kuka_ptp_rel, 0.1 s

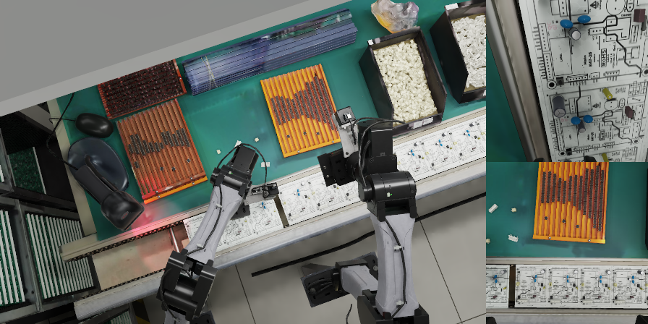R joints -13 77 98 -83 -5 -13, 280 -277 316, 46 -2 -89, 1 -100 2, 92. L joints -41 120 93 -68 4 54, 275 -22 56, -12 2 -99, -99 9 12, 26. Camera 149 -5 1337, 18 -6 -98, -33 -94 0

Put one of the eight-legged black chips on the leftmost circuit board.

L: PTP_REL {A1 1.51, A2 0.39, A3 0.13, A4 0.35, A5 -0.06, A6 -2.56}
